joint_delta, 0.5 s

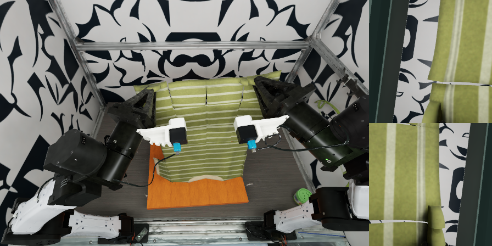R joints 75 80 138 -51 45 -108, 182 -99 644, 86 50 9, -18 15 97, 11. L joints -79 60 99 -13 -54 108, 178 134 619, 90 -36 24, 20 -14 -97, 11. Camera -125 68 897, 62 -2 -78, -2 -100 1

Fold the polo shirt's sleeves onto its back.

R267532495524243524489 L753548523430754386489
